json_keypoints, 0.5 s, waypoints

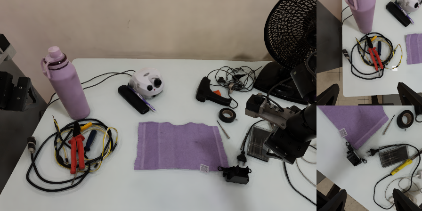R 268 -257 208, 27 9 -96, 77 -62 16, 73. L 271 352 318, 48 -1 -87, 0 -100 1, 92. Camera -20 18 637, 68 3 -74, 5 -100 0
{"right": {"points": [235.7, -267.4, 322.8, 232.5, -227.8, 200.4, 303.6, -285.8, 215.0]}, "left": {"points": [213.3, 353.2, 422.6, 271.3, 295.7, 318.3, 271.7, 407.6, 316.9]}}

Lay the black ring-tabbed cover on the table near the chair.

{"right": {"points": [253.1, -223.5, 204.0, 219.5, -214.7, 80.3, 310.4, -224.3, 89.0]}}
